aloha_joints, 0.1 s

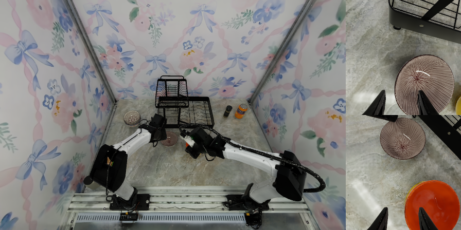R joints 51 87 62 -31 3 0, 249 -8 133, 38 40 -83, 76 -65 4, 41. L joints -24 90 60 -33 -4 -35, 344 162 98, 43 -12 -89, 15 -97 20, 39. Camera -119 83 882, 63 0 -78, 0 -100 0
[-0.417, 1.575, 1.050, -0.574, -0.072, -0.604, 0.42, 0.894, 1.517, 1.080, -0.539, 0.055, 0.002, 0.44]

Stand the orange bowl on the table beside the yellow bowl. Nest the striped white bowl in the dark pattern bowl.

[-0.414, 1.575, 1.053, -0.576, -0.070, -0.603, 0.43, 0.895, 1.530, 1.079, -0.551, 0.084, 0.005, 0.43]
